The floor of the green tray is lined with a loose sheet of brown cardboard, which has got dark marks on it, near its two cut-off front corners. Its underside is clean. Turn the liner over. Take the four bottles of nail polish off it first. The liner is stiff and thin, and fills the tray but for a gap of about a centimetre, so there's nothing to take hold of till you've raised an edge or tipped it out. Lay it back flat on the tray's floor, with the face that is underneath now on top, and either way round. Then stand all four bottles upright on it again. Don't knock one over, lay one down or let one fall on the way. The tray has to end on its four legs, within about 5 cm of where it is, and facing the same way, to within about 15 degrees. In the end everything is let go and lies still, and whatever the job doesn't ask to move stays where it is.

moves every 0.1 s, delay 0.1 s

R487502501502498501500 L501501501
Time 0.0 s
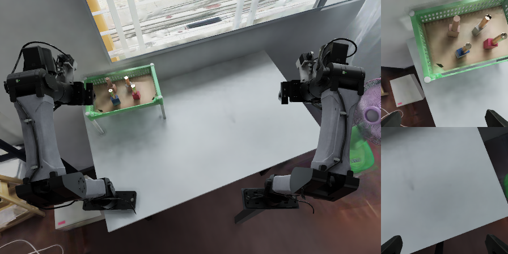C562 R588662367495590543600504503092 L412659364499587549600498505092

R473504502504496501500 L503503503501501500500
R461504503506495502495 L504504505502502500492
R458499503510496502495 L504505506503502500492
R461496504512498502494 L506503508505503500491
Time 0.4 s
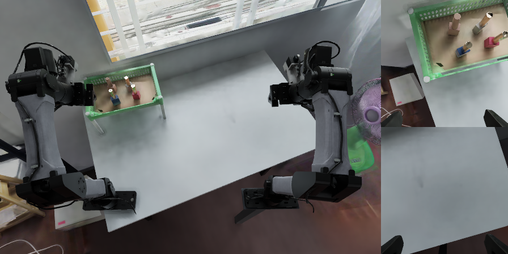C562 R578665367490590541599506511089 L412661364499588548600498505087

R462496506512500503500 L508500509507503501495
R463497509512500503495 L509498509508504501493
R463497510512500503500 L509497509508504501495
R463496510513500503500 L507497509508503500492
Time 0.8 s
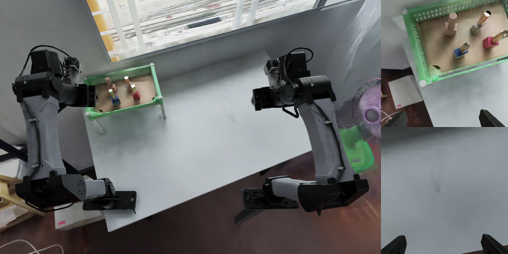C562 R563668368484587546598508519082 L414664366501587549600498502078

R463494510513501504500 L508498509508503500494
R463493511514501504494 L509498509508503500493
R463493512514501505494 L510497509508504500495
R462494512514501505494 L509497510508503499493
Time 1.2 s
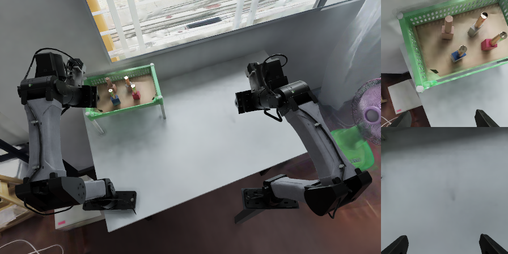C562 R549670369479584551596508527078 L416666367501586552600499499069

R461493512514500505500 L508497510508503499495
R460493513514500505500 L509498510508503499494
R460494514513500505500 L510498510508503499500
R459497516512500505494 L510497510508503499494
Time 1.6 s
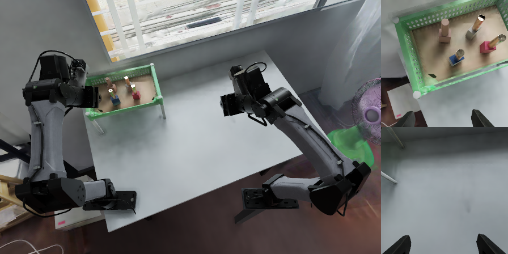C562 R535671369473578557594508533073 L417668369502584554600499497061

R458498515512500505494 L509497510508503499500
R457498515512500505494 L508497510508503499494
R457497514512499506500 L508497510508503499500
R456496514512499506500 L509497510507503499495
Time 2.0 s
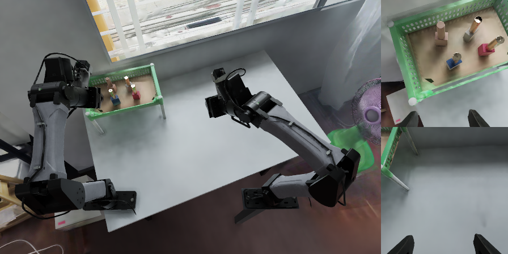C562 R521674371468573560591507540066 L418671371503583556600499495055

R456496514512499506500 L509497510507503498500
R455495513512499506494 L509498510507503498500
R455496513512499506494 L508499510507503498500
R455495512512498507495 L509498510507503498495
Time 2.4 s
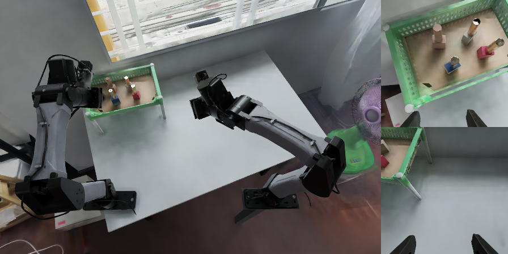C562 R507676373463568563589506546061 L419673373504582557600500494051

R455494512512498507500 L509497510507503499495
R454493512512498507495 L509497510507503499500
R453493512513497507500 L508498510507502499500
R452490512513496507495 L507499510507502498500
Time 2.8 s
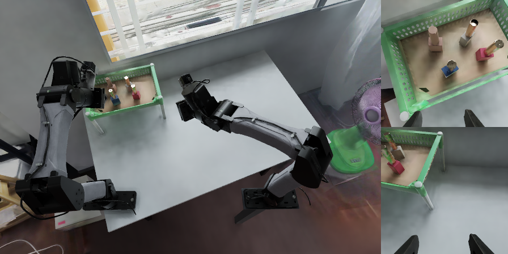C562 R494680375457563565586506551055 L421675375505581558600500492047

R451485513514496507500 L507499510506502498500
R450481513514496508500 L506498510506502499500
R448478513515496509500 L507498511506502499500
R448478512515496509494 L507500511506502498500
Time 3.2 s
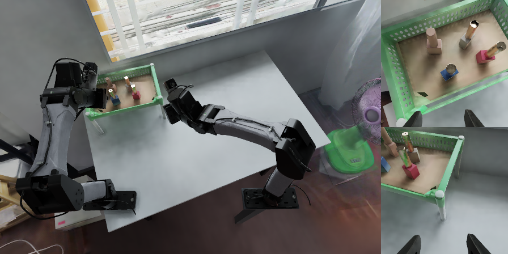C562 R480684376452559565582504557052 L421677376505580559600500491047

R448479511514496509494 L506502511505501498500
R449482513514496509495 L505502511504501498495
R450484515513496508500 L506502511504501498495
R456487519512498508500 L506503511504501499500
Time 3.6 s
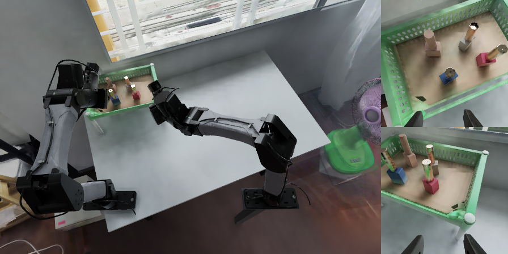C562 R465686378446552566578502562045 L422679378506579561600500491044

R462488520510499507500 L506505511503501499500
R468487518509499507500 L505505510502501499500
R477484513507499506500 L503503509
R481484513506500506500 L502503509
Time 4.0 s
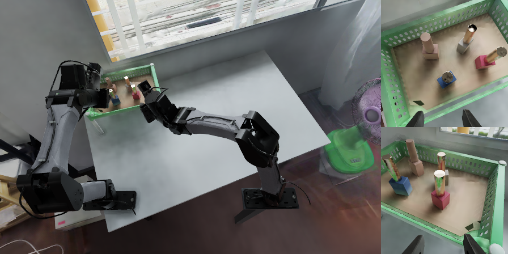C562 R456689383444547568577500564044 L422680379506578562600499490043

R483485513505500505500 L502503508
R483488514505500505500 L503503508
R485491512505500505500 L503503507
R486492511504500504500 L503503507
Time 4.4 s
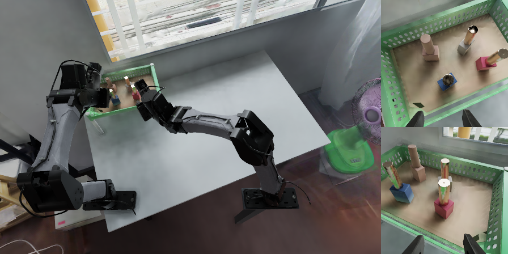C562 R453689385443546568576500564044 L422680380506578562600500490043

R486490512504500505500 L503504507
R486488513504500505500 L503504507
R487489513504500505500 L503504506
R490488512504500504500 L503503506
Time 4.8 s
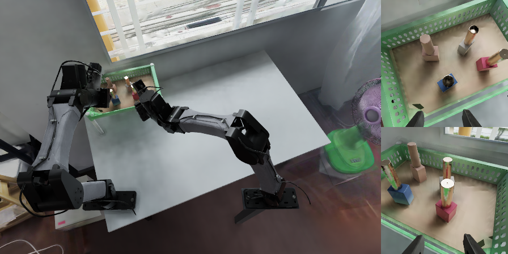C562 R450691386443545568576499565044 L422681380507578562600499490043

R492487510504500504500 L503502506
R493486509504500504500 L503501506
R493486509504500505500 L503501506
R494486509503500505500 L502501504
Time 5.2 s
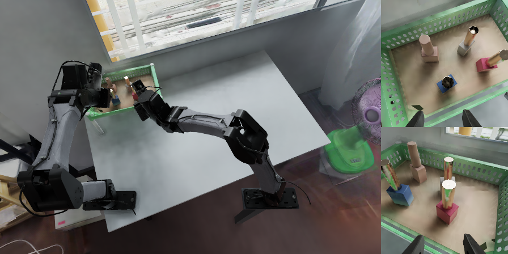C562 R450692387443545568576499565044 L423681381507578562599499490043

R494486509503500505500 L501501503
R495488508503500504500
R496492505502499502500
R497497501
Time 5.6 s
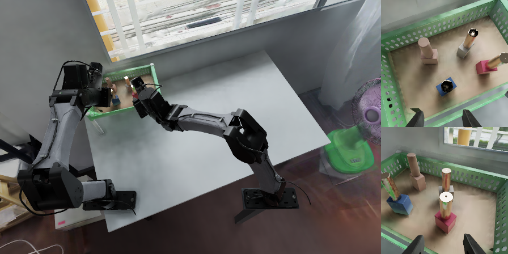C562 R449688389442542570577500564044 L423682382507578563600499490043

hold
hold
hold
hold
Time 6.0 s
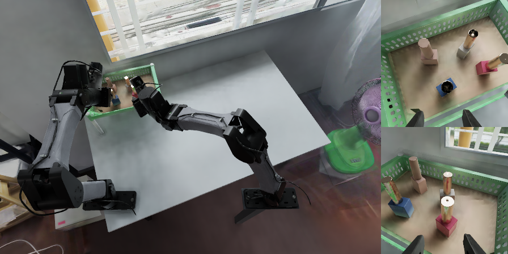C562 R448688389441541569576500565044 L423682382507577563600499490043

R496508512499501499500 L505511508499501499500
R492515524498502497500 L509523517498502499500
R494515522498502497500 L508522516
R495518517498501496500 L503517516
R493518510497499495500 L498509516503498500500
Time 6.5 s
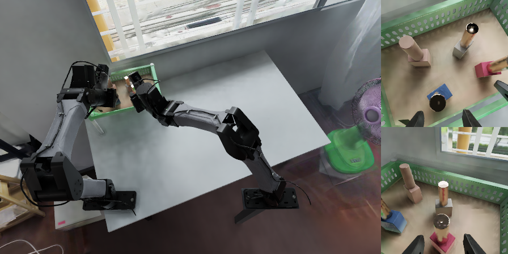C562 R445690396441539571577501564044 L426689385509580559599498488043

R489509506498498497500 L497505515504498500500
R492506504498499497500 L498506512503498501500
R498504502498499497500 L498502509503499501500
R500502501498500497500 L497499507503499501500
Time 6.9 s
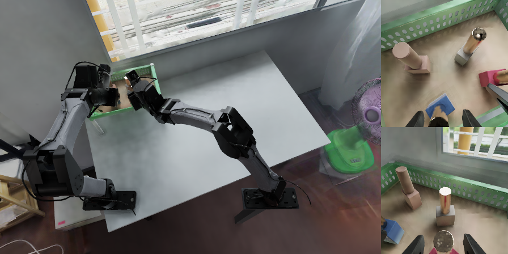C562 R441690399440539570576501564044 L426692389509579561599497488043

R502504500498500497500 L496498505503499501500
R502506500498500496500 L496499503
R503510499498500496500 L496499502
R503510499498500496500 L496499502
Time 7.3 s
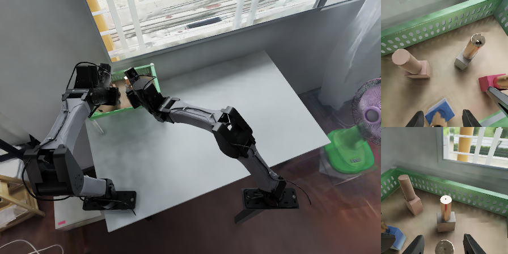C562 R441688400440537571576501564044 L426692390509578562599497488043

R503510499498500496489 L497499502500498501490
R503510499498500496489 L497499501500499501490
R503510499498500496487 L497499501500498501488
R503509499498500496493 L497498501501499501493
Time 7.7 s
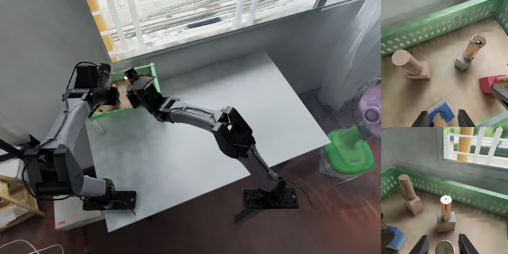C562 R441688399440538570576501565032 L426692390509578562599497488032

R503507499498500497470 L498498501501499501470
R502504500499500498473 L498498500500499501473
R501502500499500499485 L499498500500500500487
R501502500499500499486 L499498500500500500487
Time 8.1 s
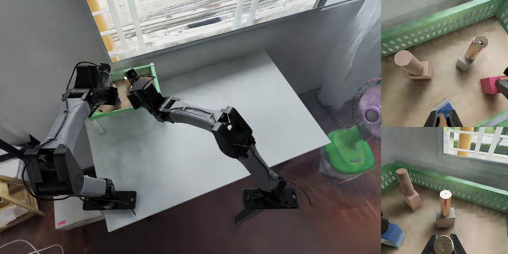C562 R441690399441540570576500565015 L426692390508577563599498489014

R501502500499500499486 L500498500500500500487
R501489499 L501487500
R501476498 L501475499
R502463495 L501464496
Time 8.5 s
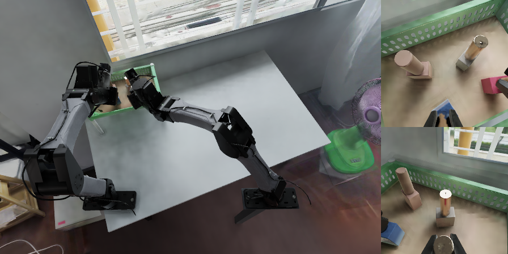C562 R441689399441542569576500565015 L426691390508577563599498489014

R502452492 L502459492
R504447484502500503490 L504463482
R507443477502500504490 L506467473
R510436472502501505490 L509467466
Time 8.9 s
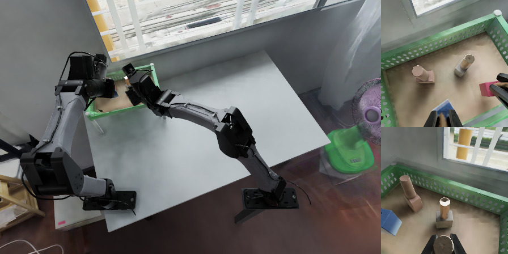C562 R442685399443546568576498565015 L426680390508577564599498489014

R508433475504501507490 L509472471
R508423474505502509490 L509469471
R508431483506503510490 L506478478
R509442490505504510490 L504484483
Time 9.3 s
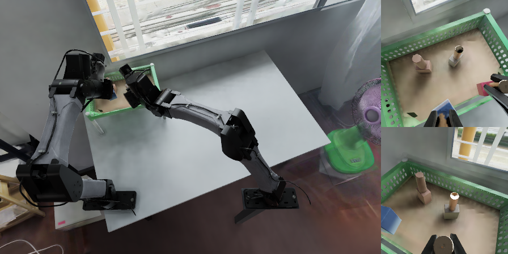C562 R442679392442549565574497567015 L428674384508578562599498489014

R508451494505504509490 L503487488
R508456495504504509490 L502488490
R507456495504504509490 L502487492
R506455496505504510490 L503486493
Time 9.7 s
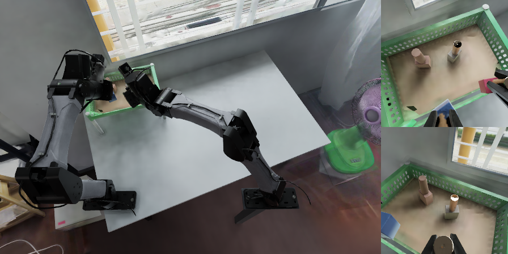C562 R443677391443549566574496567015 L428673382508579561599498490014

R505457495505503509490 L502487494503500500490
R503465496504502508490 L502491496
R501478498503501506490 L500497498
R498493501501501503490
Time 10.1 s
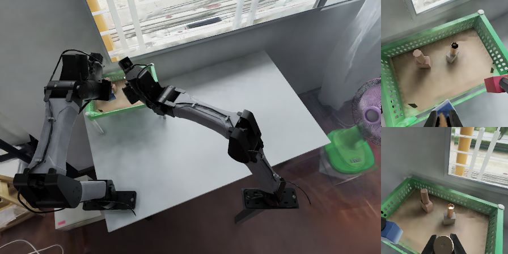C562 R445666389442543569576499565015 L428670380508577563599498490014

R497503503 L500502501
R497505502 L500502501
R497505502 L500502501
R497505502 L500502501
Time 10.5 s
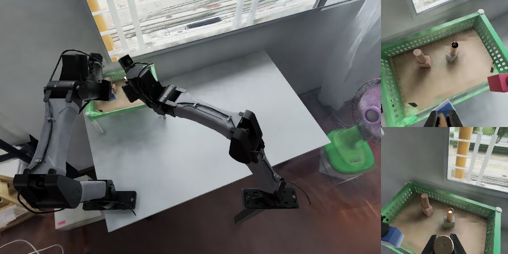C562 R445664390442541570577500564015 L428670380508577563599498490014

R497506501 L500502501
R497507501 L500502501
R497509501 L500502501
R497509501 L500502501
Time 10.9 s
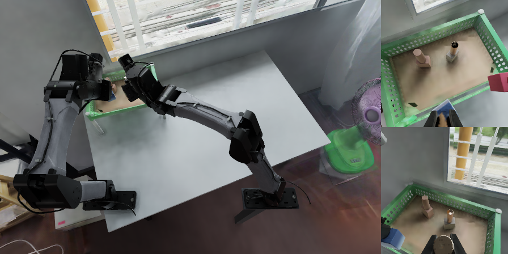C562 R445663390441540570577500564015 L428670380508577563599498490014

R498509501 L500502501
R498509501
R499507501
R499504500
hold
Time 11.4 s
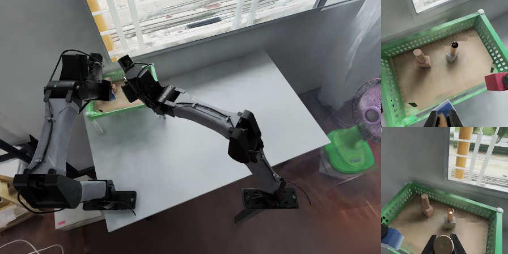C562 R444665390442541570577500564015 L428670380508577563599498490014

L500502501
hold
R504492488501499501490 L503498492501501500490
R508483476501498503490 L506495482503501500490
R511475466502497504490 L509492473504502500490
R517473459502498504490 L509492464505501500490
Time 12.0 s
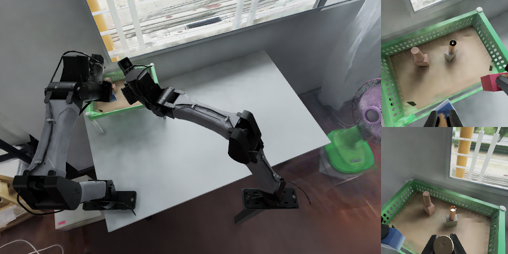C562 R444667387441542569576499565015 L429670378509577563599498489014

R521467459503500506490 L508495461504500500490
R524474464503502506490 L506507459
R525486468502503505490 L504516461497499500490
R526504475501504503490 L499527465495499500490
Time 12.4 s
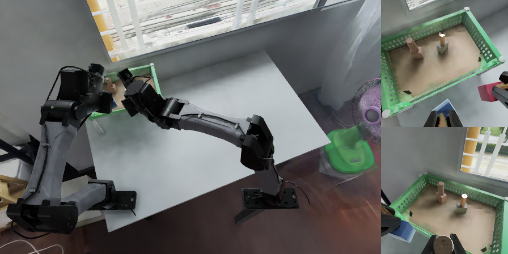C562 R446664374438541567573500568015 L432668367510573568599499486014

R526515480500504501490 L496533468494499500490
R525522489501505501490 L494537475495501500490
R522524496501505502490 L493536482496502501490
R519514499502504504490 L494527489498503501490
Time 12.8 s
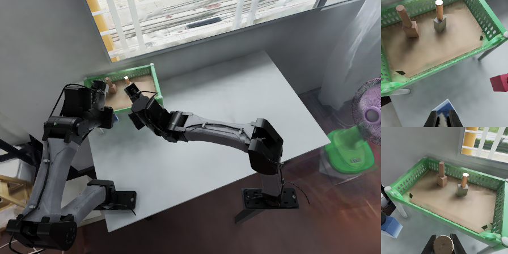C562 R451675368441544567574498567015 L432678358510577564599498487014

R517513500502503505490 L496525495501506500490
R517512501502503506490 L497525498503508499490
R515503501502503506490 L499517500504507499490
R515506501502502506490 L500518500504509499490
